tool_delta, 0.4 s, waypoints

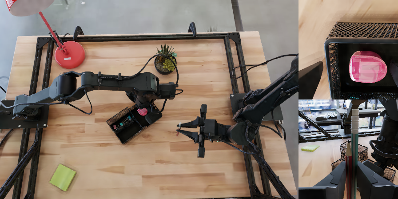R 110 690 117, -98 13 14, 14 2 99, 11. L -29 851 232, -11 99 -7, 59 0 -80, 80. Camera 869, 1 95 31, 100 -1 0

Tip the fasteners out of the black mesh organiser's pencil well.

R499500500499499500489 L500500500500500500478
